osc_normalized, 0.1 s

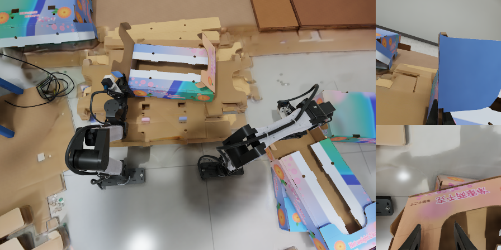R 93 -468 197, 7 -10 -99, 8 -99 11, 40. L 399 186 226, 99 -10 13, -14 -94 30, 3. Camera -151 -29 1017, 36 -6 -93, -8 -100 3

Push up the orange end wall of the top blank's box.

[0.015, 0.002, 0.006, 0.000, 0.000, 0.000, 0.12, 0.000, 0.000, 0.000, 0.000, 0.000, 0.000, 1.00]
